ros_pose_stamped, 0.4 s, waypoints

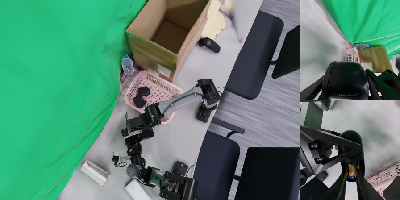R 260 100 134, 7 34 -94, 68 -70 -21, 22. L 305 149 104, 69 -69 -22, -1 -30 95, 76. Camera 171 189 1200, 12 -25 -96, -90 -44 0
right_pose: {position: {x: 0.2605, y: 0.0998, z: 0.1339}, orientation: {x: -0.918, y: -0.354, z: -0.094, w: 0.149}}
right_gripper: {position: 0.0225}
left_pose: {position: {x: 0.3052, y: 0.1486, z: 0.1036}, orientation: {x: 0.749, y: 0.217, z: 0.301, w: 0.549}}
left_gripper: {position: 0.0758}

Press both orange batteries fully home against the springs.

right_pose: {position: {x: 0.2673, y: 0.1061, z: 0.1303}, orientation: {x: -0.918, y: -0.350, z: -0.112, w: 0.151}}
right_gripper: {position: 0.0230}
left_gripper: {position: 0.0349}
